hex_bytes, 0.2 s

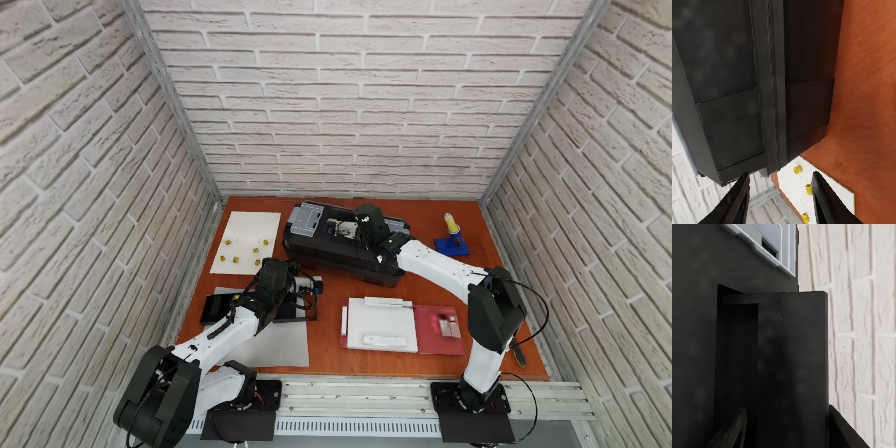R 64 684 569, -25 50 83, 12 -83 54, 52. L -126 763 447, 21 52 83, -14 86 -50, 43. Camera 895, 1 78 63, 100 -1 0

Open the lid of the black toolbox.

8007FC81580080080071680080080080080080087D
